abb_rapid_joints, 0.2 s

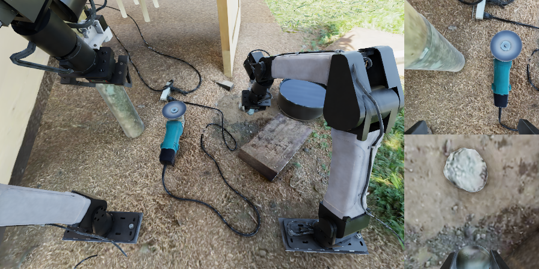R joints 20 121 95 -47 7 20, 445 -166 79, 28 -1 -96, -3 -100 0, 33. L joints -16 76 98 -84 -7 -13, 274 255 334, 47 0 -88, -2 -100 -1, 92. Camera -78 4 586, 61 4 -79, 4 -100 -2
T_ROB_R: MoveAbsJ [19.8,121.3,94.6,-47.4,6.5,20.1], vmax, fine, tool0;
T_ROB_R: g_MoveTo 33.2;
T_ROB_L: MoveAbsJ [-16.3,76.4,98.2,-83.9,-7.0,-13.4], vmax, fine, tool0;
T_ROB_L: g_MoveTo 92.0;

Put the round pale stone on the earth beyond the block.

T_ROB_R: MoveAbsJ [21.4,126.6,95.1,-42.2,7.7,22.9], vmax, fine, tool0;
T_ROB_R: g_MoveTo 26.8;
